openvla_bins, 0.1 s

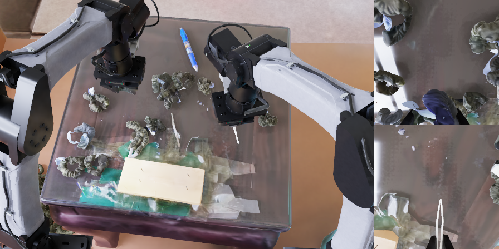R 104 -7 845, -2 41 91, 98 -16 10, 7. L -144 -84 887, 0 45 89, 99 12 -6, 38. Camera 843, 0 -44 -90

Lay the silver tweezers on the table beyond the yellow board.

119 123 131 128 129 130 7 119 124 131 128 132 136 90
